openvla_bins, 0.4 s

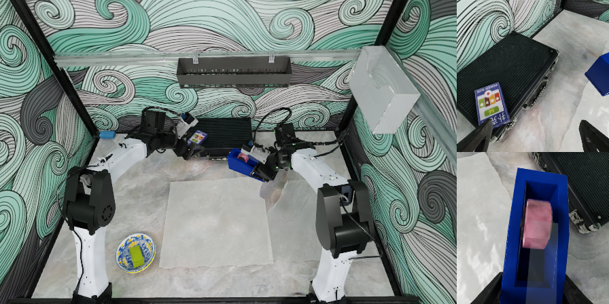R 101 57 940, -49 24 84, 46 -75 48, 56. L -128 -39 986, 69 -1 72, 57 62 -54, 92. Camera 896, -1 -65 -76

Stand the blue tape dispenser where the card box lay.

119 132 124 126 104 99 42 136 143 94 129 153 155 255
